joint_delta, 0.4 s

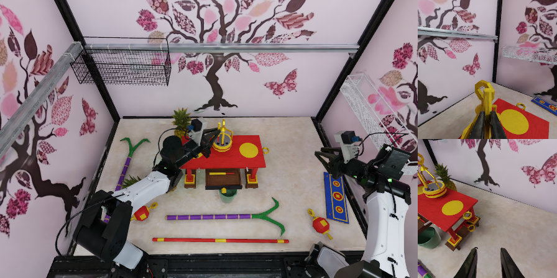R joints -32 60 58 -38 -57 -34, 296 -321 299, 80 49 -34, 53 -85 0, 28. L joints -26 89 52 44 25 -5, 387 30 306, 61 -78 12, -79 -61 3, 8. Camera -118 65 880, 63 -1 -77, -1 -100 0

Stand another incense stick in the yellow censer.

R500500500500500500501 L502528484577505499496
